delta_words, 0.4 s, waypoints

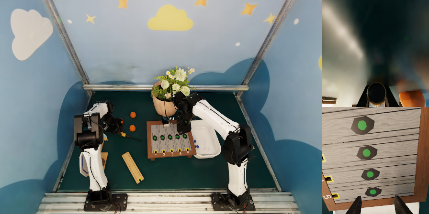R 124 744 458, -10 99 2, 3 -2 100, 48. L -239 875 503, 36 92 -13, 33 0 94, 18. Camera 890, 1 77 64, 100 -2 0

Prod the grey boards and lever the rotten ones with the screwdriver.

R right 0 tipaway 0 open 1 L left 1 up 52 away 1 tipaway 0 close 18
